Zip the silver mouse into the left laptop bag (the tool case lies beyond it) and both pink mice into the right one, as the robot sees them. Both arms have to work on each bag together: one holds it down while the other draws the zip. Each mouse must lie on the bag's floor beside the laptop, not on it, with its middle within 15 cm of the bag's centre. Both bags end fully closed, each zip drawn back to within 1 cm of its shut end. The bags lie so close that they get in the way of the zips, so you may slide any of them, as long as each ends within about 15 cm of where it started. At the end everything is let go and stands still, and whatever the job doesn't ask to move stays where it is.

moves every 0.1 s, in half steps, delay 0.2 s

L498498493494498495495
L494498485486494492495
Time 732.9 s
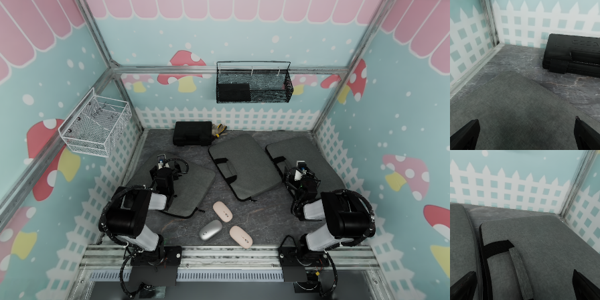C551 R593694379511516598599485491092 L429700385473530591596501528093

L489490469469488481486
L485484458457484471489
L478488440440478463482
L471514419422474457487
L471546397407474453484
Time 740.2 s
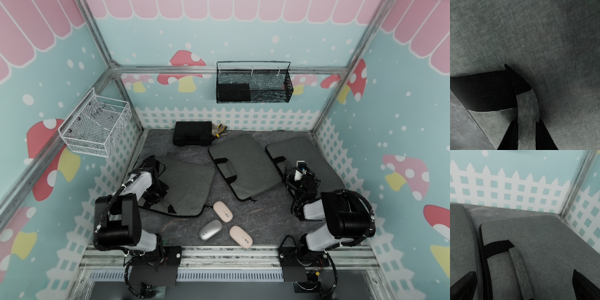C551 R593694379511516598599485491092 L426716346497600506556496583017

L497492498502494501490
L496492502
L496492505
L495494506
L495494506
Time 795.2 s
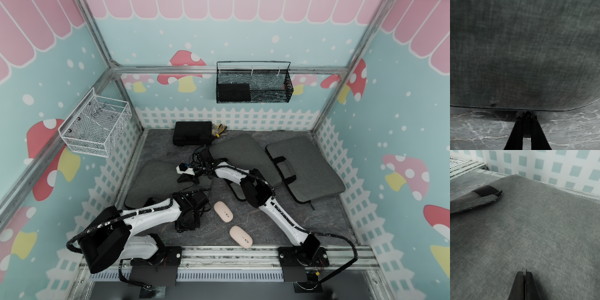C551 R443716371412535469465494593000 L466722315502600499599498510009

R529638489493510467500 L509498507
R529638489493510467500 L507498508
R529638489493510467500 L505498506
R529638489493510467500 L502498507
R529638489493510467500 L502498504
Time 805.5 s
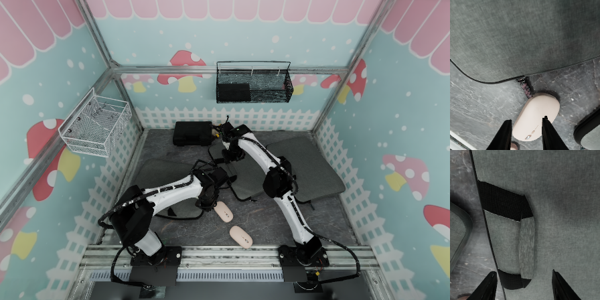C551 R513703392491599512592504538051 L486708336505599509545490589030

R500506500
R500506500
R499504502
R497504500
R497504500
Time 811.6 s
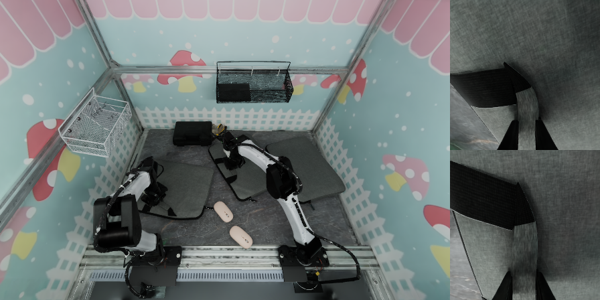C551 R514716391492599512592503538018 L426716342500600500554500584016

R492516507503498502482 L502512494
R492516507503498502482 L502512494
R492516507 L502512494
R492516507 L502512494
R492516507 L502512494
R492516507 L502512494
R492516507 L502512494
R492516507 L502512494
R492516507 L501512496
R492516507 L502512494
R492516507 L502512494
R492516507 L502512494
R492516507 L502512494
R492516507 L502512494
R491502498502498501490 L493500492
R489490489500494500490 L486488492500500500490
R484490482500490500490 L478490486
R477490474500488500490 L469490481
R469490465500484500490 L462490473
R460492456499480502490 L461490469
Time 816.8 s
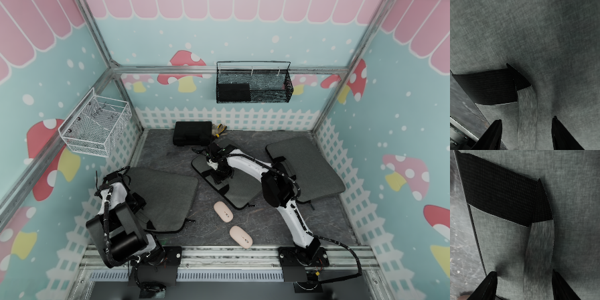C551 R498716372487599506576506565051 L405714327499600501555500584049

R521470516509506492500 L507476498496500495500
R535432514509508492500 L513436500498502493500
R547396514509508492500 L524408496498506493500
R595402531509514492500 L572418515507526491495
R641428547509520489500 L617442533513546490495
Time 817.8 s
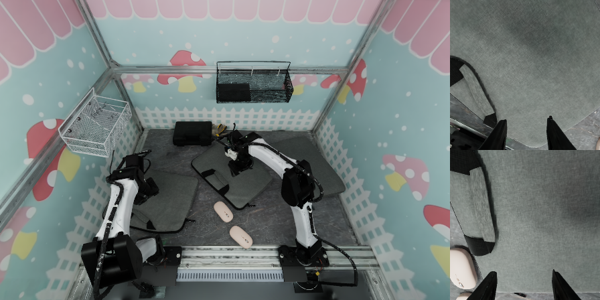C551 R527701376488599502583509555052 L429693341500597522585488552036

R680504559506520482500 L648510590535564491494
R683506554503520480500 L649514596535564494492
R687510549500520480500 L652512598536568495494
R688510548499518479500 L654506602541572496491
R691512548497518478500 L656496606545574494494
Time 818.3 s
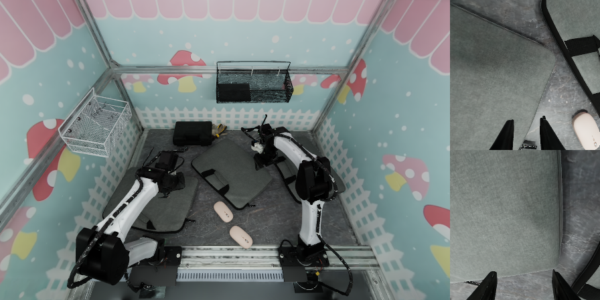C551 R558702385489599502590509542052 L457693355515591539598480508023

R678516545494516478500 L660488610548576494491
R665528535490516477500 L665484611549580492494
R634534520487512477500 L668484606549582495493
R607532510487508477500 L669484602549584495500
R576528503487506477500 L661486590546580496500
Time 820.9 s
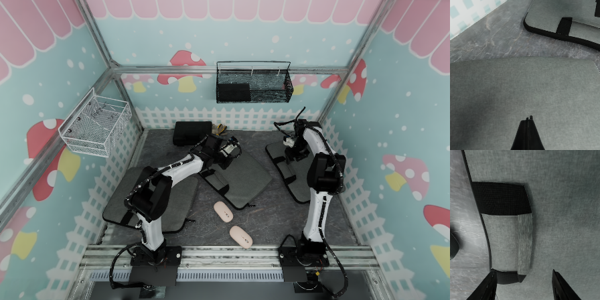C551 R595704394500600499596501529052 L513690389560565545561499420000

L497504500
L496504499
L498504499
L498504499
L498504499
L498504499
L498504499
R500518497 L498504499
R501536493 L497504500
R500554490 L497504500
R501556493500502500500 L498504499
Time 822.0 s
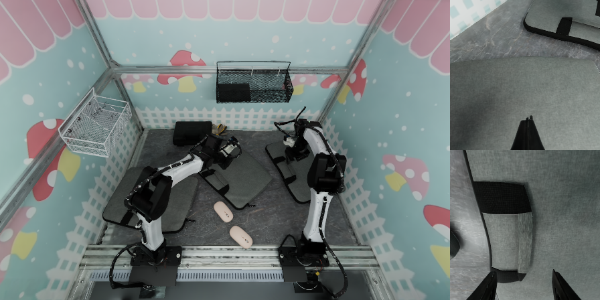C551 R595705394500600499596501529052 L513690389560565545561499420000

R502546504 L498504499
R501540508506502499500
R503532510506502499500
R502530507
R501520506
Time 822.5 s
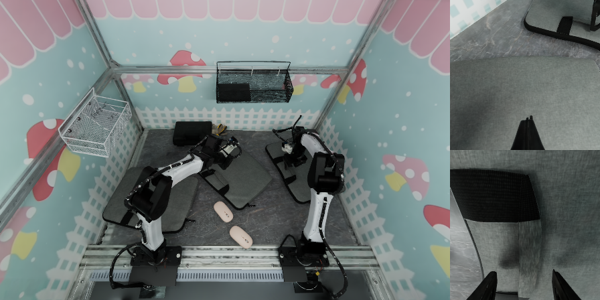C551 R595715392500600497596501529052 L513690389560566546561499421000

R500514503
R500512500
R500512497
R501512496497500500460
R501510496497500500460
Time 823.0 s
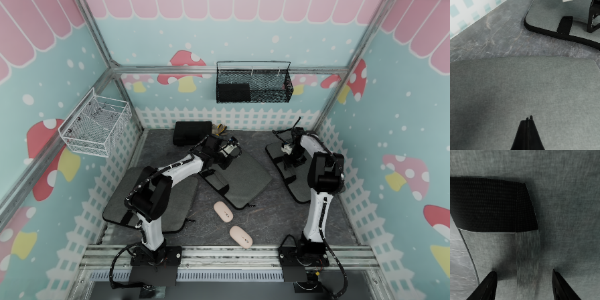C551 R595716393500600499596500529052 L513690389560566546561499421000

R501508496497500500467
R498508496497498500483
R498508496497498500485
R498508496497498500486
R499508494497498500486
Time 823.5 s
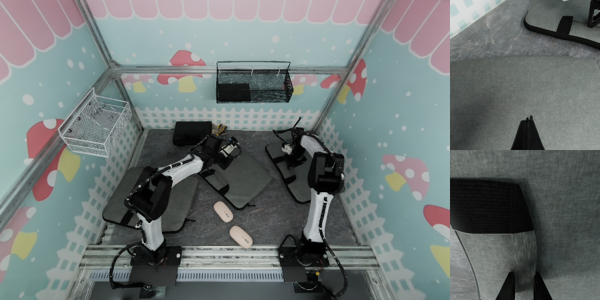C551 R596717393500600500596500527015 L513691389560566545561499421000

R499508494
R499508494
R499508494
R499508494
R499508494
R499508494
R501508496
R501508496
R501508496
R501508496
R501508496
R501508496
R498498486
R496490479500498500490
R494490465
R496490454
R496490444497498500490
R497490439
R499492433496498499490
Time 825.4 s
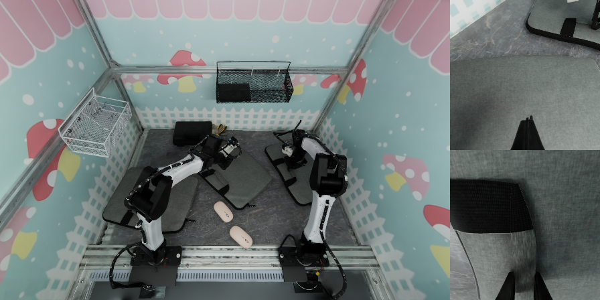C551 R595717388499600502596500529015 L513691389560566545561499421000

R501490430
R505490428
R508490431496500499490
R512490433
R516490434496500499490
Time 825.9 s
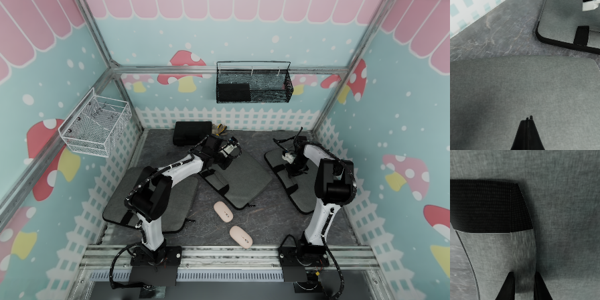C551 R594717377499600502594501533015 L513691389560566545561499421000

R521490438
R523490442494502498490
R522490449494502498490
R521488453494504498490
R518488464494504498490
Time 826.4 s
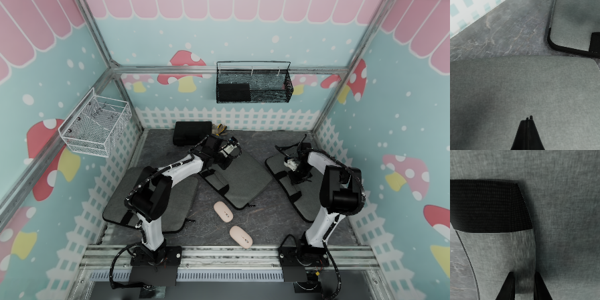C551 R596717368498600503593501536015 L513691389560566545561499421000

R519490469494506498490
R521490476492508497490
R521490476492510497490
R521490476492510497490
R521490476492510497490
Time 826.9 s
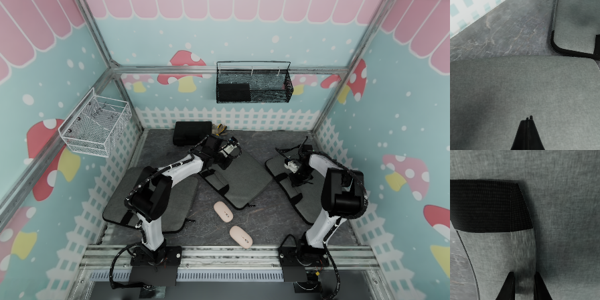C551 R595717366497600503592501538014 L513691389560566545561499421000

R521490476492510497490
R520490478492508497490
R520490478492508497490
R511490489492506497490
R501490498494504495490
R508490493494506495490
R514490488494508495490
R518490484494508495490
R523490477494510495490
R522490479492510497490
R522490479492510497490
R522490479494510495490
R522490479494510495490
R522492479494510495490
R522490479494510495490
R522490479494510495490
R522490479494510495490
R515494484495508496514 L516502492501504498500
R510496490497504498513 L534506486501508496500
R506498495498502499533 L572512470503520492500
R493498509503498500523 L606516456505530486500
R493498512504498501512 L637518445508540481500
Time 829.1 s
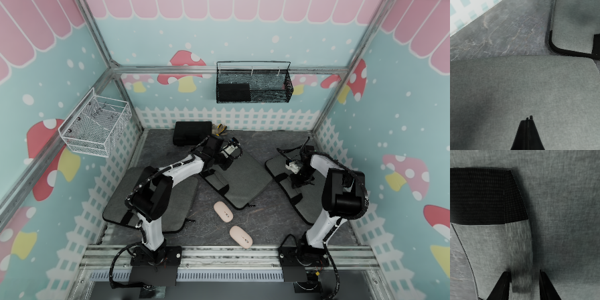C551 R596717365497600502593503537032 L515692388561566544559499419000

R493498512 L655512441508544476500
R495480514 L664504443512546471500
R495464514 L671490446515548468500
R502428497 L673476447517548465500
R509396485507498498500 L674474446517550465500
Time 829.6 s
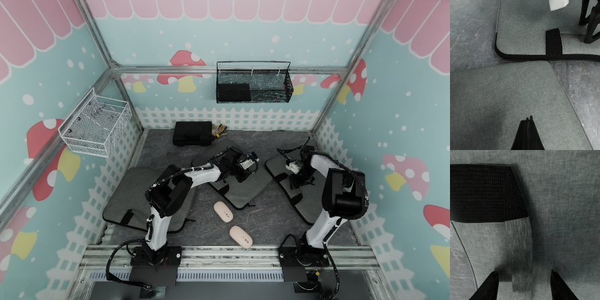C551 R596717364496600501593503537048 L540703374573563526537494407000

R531410441507498498495 L660476447516548467500
R548440396505496496495 L646478449515544468500
R559480359498496496493 L608478460512536474500
R560500349494492498495 L581474471510528477500
R560502361498490496493 L547468486508518483500
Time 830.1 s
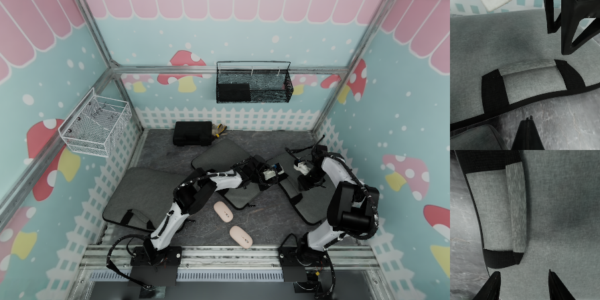C551 R602705352497600503594502535043 L570707363586550506509495401000

R560502367501486496495 L529466495508512486500
R555500378501484496494 L516468499509508489500
R552500388501482496500 L514472501509506489500
R535508429500480497500 L513472503507504491500
R519518459500480497500 L513472503507504491500
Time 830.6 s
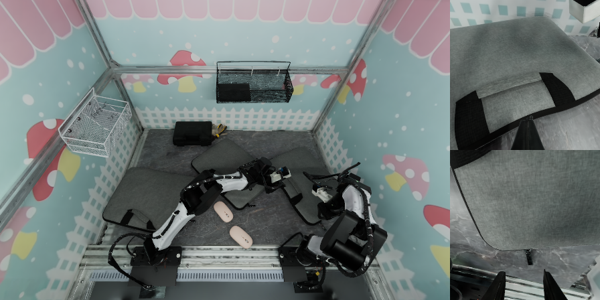C551 R615707321498600499595502531034 L577707360588547499501496400000

R507512491501480498500 L512476501506504492500
R509504505505486496500 L509482502505504494500
R513494513506492495500 L504492501
R510494513506494495500
R509494512506496495500 L500504500
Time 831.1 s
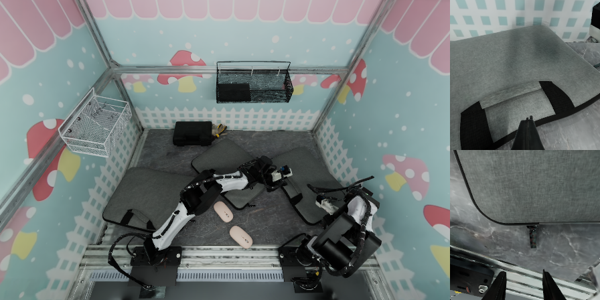C551 R618710312497600497593504538033 L579703360590543499499499400000

R509494512505498496500 L498506499
R507494511 L499504502
R505494509
R504494508
R504494508
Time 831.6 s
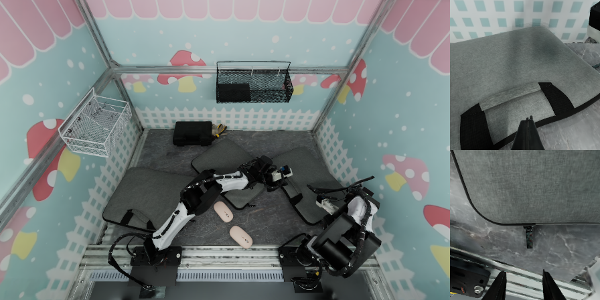C551 R619710312499600498592502539033 L579703360590543498499499400000

R502494507
R502496507
R500498503
hold
hold
hold
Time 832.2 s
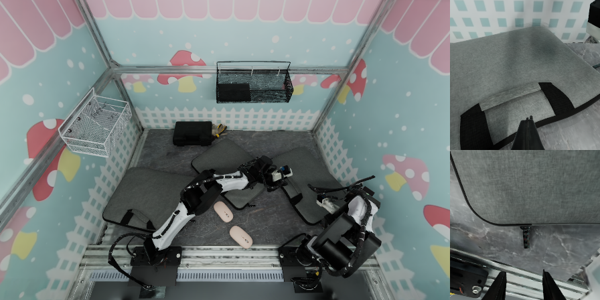C551 R619709313499600499592501540033 L579703360590543498499499400000

R502514504 L511514506
R504528508 L520526513
R504542508 L536542523
R500556503 L542558525
R497556500 L535562520498498503500
R497552500 L521562512496498505500
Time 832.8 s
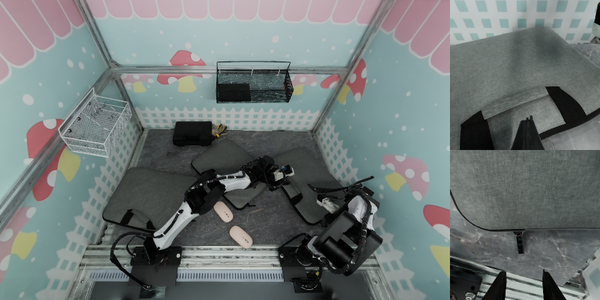C551 R621713314500600500592500539033 L584707364591541499498500400000

R497548500 L506560505496498505500
R496546499 L500556503
R497544498 L494570498498496509500
R495542496 L488596493496496515500
R495536496 L482612491494496521500
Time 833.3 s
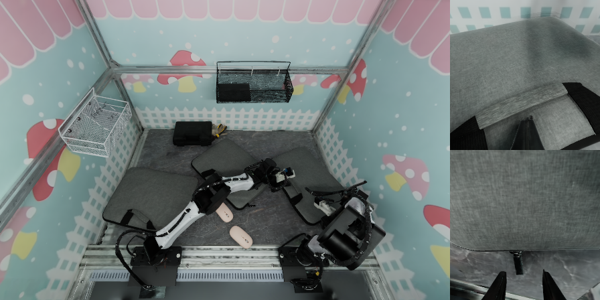C551 R621720315500600500592500539033 L587715366591541498498501400000

R494532495 L476626492493496525500
R492524494 L473626489489494527500
R491520493 L470626487487494530500
R489516491 L468626485485494532500
R487516490 L467626484485494532500
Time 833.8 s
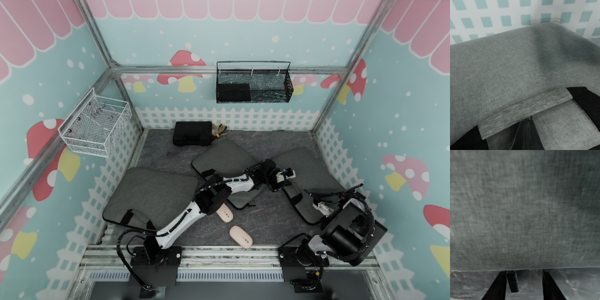C551 R622724316501600501592499540033 L589715367593536499497505400000

R486516489495500504500 L465626486485494532500
R486516489495500504500 L467626484485494532500
R487512490 L465626486485494532500
R491510493 L465626486485494532500
R489510491 L467624484485494532500
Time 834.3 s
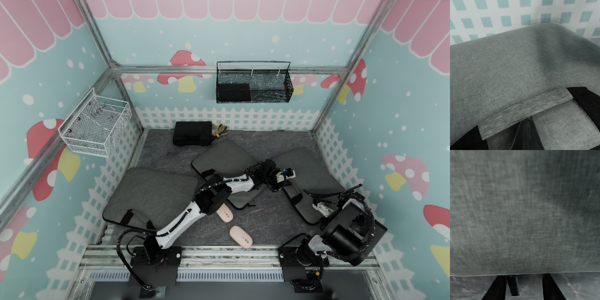C551 R621725315501600501592499540033 L589715367593536499497505400000

R490510490 L467626484485494532500
R489504491 L465626486485494532500
R489498491 L465626486485494532500
R489492491 L465626486485494532500
R492486491 L465626486485494532500
R493486492 L465626486485494532500
R496488495 L467626484485494532500
R500490497500500500474 L465626486485494532500
R501492498500500500474 L465624486485494532500
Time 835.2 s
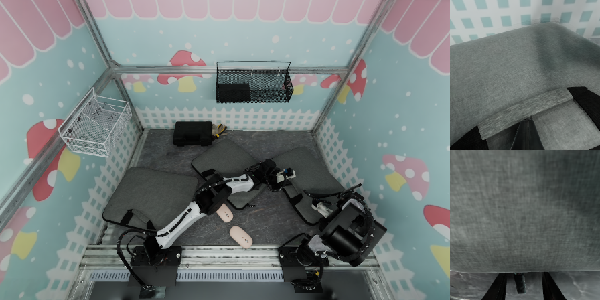C551 R620724315499600499592501540033 L589715367593536499497505400000

R503492500500500500488 L465626486485494532500
R509492505 L465626486485494532500
R508492506 L465626486485494532500
R508492506 L465626486485494532500
R506492505 L465626486485494532500
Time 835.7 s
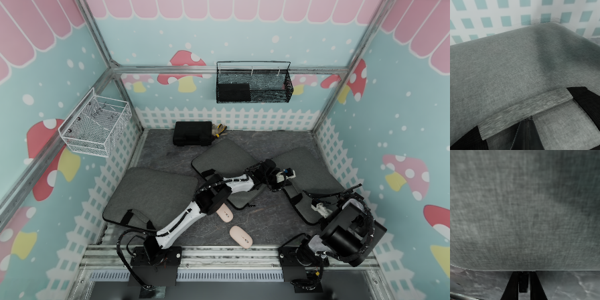C551 R619724314498600498592503540008 L589715367593536499497506400000

R508492503 L465626486485494532500
R506492505 L465624486485494532500
R506492505 L465624486485494532500
R506492505 L465626486485494532500
R508492503 L465626486485494532500
R506494505 L465626486485494532500
R505494504 L465626486484494533500
R505496504 L465626486484494533500
R505496504 L465628486484494533500
R503498502 L465628486483494532500
R503500502 L465628486483492532500
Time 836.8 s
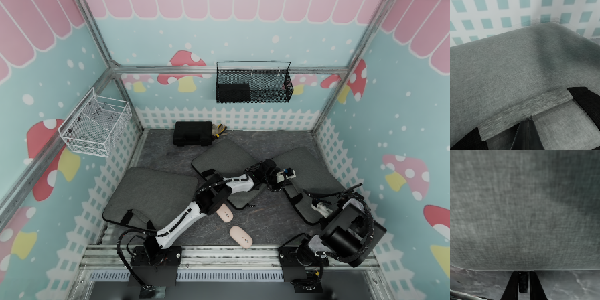C551 R619724314498600499592502540008 L589715367593536499497506400000

R503500502 L465628486483492532500
R503502502 L465628486483492532500
R503504502 L465628486483492532500
R497504500 L465628486483492532500
R491502495 L465628486483492532500
R485504493 L464628485483492532500
R480508490 L464630485481492534500
R473512486499504502500 L464632485483492535500
R468516483498506503500 L462634483482492536500
R466516481498508503500 L462634483480492535500
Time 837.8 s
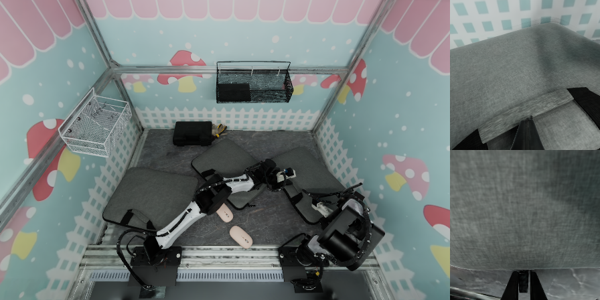C551 R619722314501600500592500540008 L590714367594535499497507400000

R464516482498510506500 L462634483482492536500
R462516480497512508500 L464634485483492535500
R462516480497512508500 L464634485481492534500
R459516481497514508500 L464634485481492534500
R456518481497516510500 L462634483482492536500
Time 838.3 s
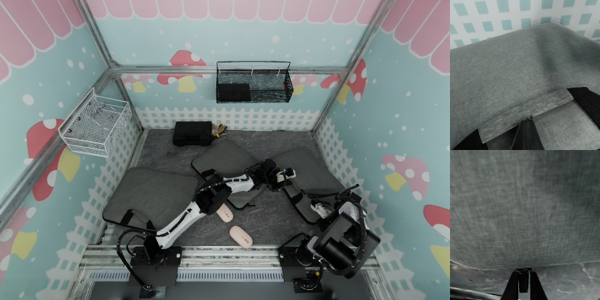C551 R617722312503600500594497533008 L590714367594535500497507400000

R456518481497520510500 L464634482480494535500
R455518483497526510500 L464636482480494535500
R452518483497530510500 L464634482480494535500
R452518483497534510500 L465634480480494535500
R452518483499540512500 L466634479482494536500
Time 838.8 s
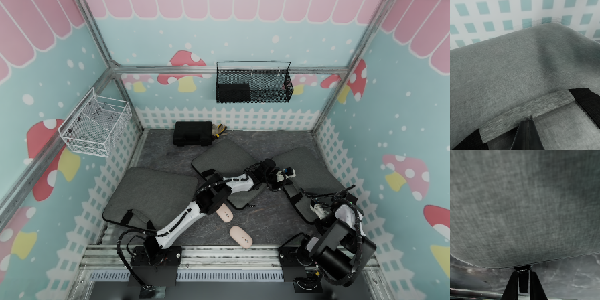C551 R613722311504600500597496523009 L589714368594534500497507400000

R453518486499542512500 L467634477483494535500
R453518489499544512500 L467634477481494534500
R452518493499546512500 L467634477480494535500
R451518495499550512500 L468634475480494535500
R451518498500554510500 L467636474480494535500
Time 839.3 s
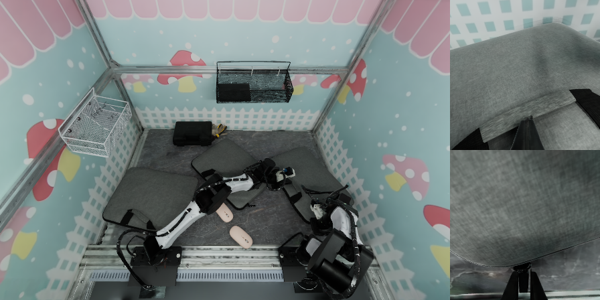C551 R608722310504600500600496500009 L589714368594534500497508400000

R453518499500558510500 L468634473480496535500
R456518501500560510500 L469634471480496535500
R459516504500562510500 L469634468480496535500
R462516506501564508500 L469634468480496535500
R464516507503562510500 L469634468480496535500
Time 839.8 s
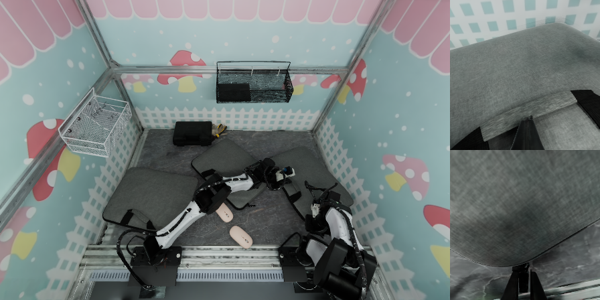C551 R602722310503600499596496471009 L589714369594535502499508400000

R466516511504562508500 L470634467479498534500
R466516514504558508500 L470634467479498534500
R468516518502556507500 L470634467479498534500
R471514521502550507500 L469634468480496535500
R474514523502546507500 L469634468480496535500
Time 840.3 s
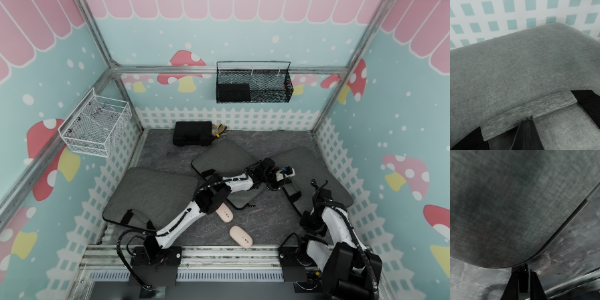C551 R597722311502600498579497439008 L589714369594535502499508400000

R479512527504542505500 L469634468480496535500
R482510526503538502500 L470632467479498534500
R484508531503536502500 L470630467479498534500
R487506533504534501500 L470630467479498534500
R489506537504530501500 L469630468480496535500
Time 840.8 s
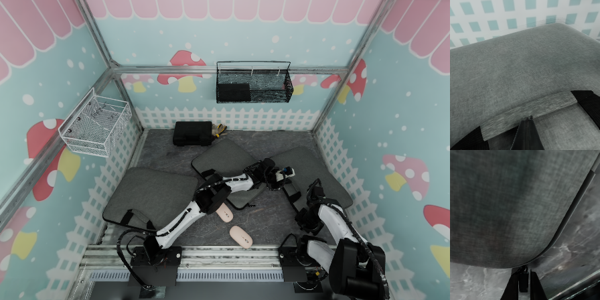C551 R592723314500600498563498422008 L589714369594535502499508400000

R489504540506528499500 L469630468480496535500
R493504535506520499500 L469630468479498534500
R498506526506514499500 L468630470479498534500
R501506521506508499500 L466630469479498534500
R502506520506504499500 L466630469479498534500
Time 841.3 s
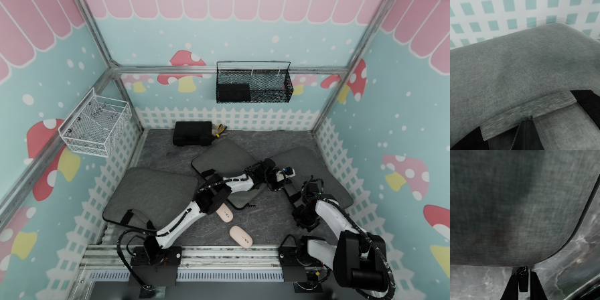C551 R590723317499600497552498415008 L589714369594535503500509400000

R504506518 L466632469479498534500
R504506518 L466630469479498534500
R503504515 L467630471479498534500
R503502512 L465630473479498534500
R504500508 L465628473479496534500
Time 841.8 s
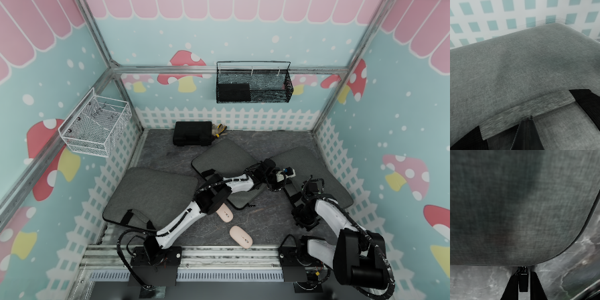C551 R590723318498600498550499413008 L589714369594535502499509400000

R505500504 L464628475479496534500
R505500504 L464628475479496534500
R503500502 L464628475479496534500
R503500502 L464610475480498532500
L464592475479498530500
R504500501 L464552477479498527500
R504500501 L463512479479496524500
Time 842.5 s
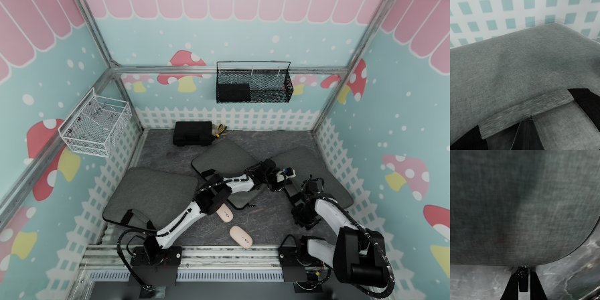C551 R590723319498600499550500413008 L590714368594535502499509400000

L453478509478490521500
L448444541482482514500
L438446589485472509500
L427446636492460504500
L424446666496454499500
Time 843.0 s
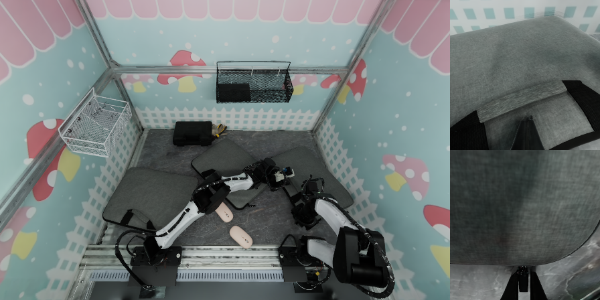C551 R590723319498600500550501413008 L585715369590543502502500400000

L426446676500450497500
L457478639504462495500
L482524598502472497500
L495566549498484503500
L499584514495492506500
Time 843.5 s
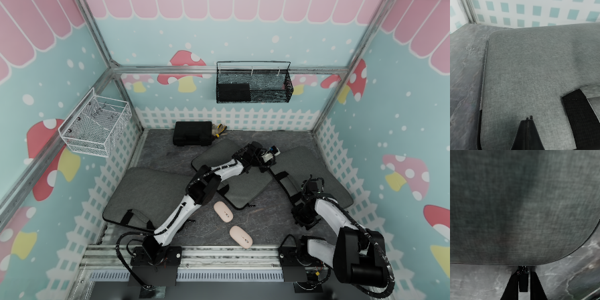C551 R590723319498600500550501413008 L572712400587543525528500404000

R500500503498502499500 L494574501494494508500
R498500506 L489586494490494513500
R495500516498506499500 L486586492488494516500
R493500522498510499500 L485586491486494517500
R489500530498514499500 L484586488484494518500
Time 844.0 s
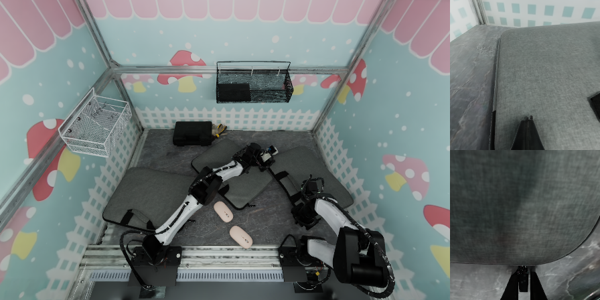C551 R590723320499600500550500413008 L574715403588538528529503404000

R490500533500514500500 L483586486482494519500
R490500535500514500500 L483586486482494519500
R489500537500512500500 L483586486482494519500
R488500539500512500500 L483586486482494519500
R486500540500512500500 L481586485482494519500
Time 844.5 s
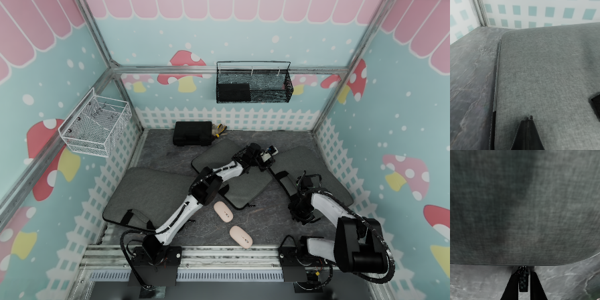C551 R587723325499600499547500412008 L574715403588537528529504404000

R485500542500512500500 L481586485482494519500
R484500543500512500500 L481586485482494519500
R483500545500512500500 L481586485482494519500
R483500545500512500500 L483582486482496519500
R484500543504510501500 L482582484482496519500
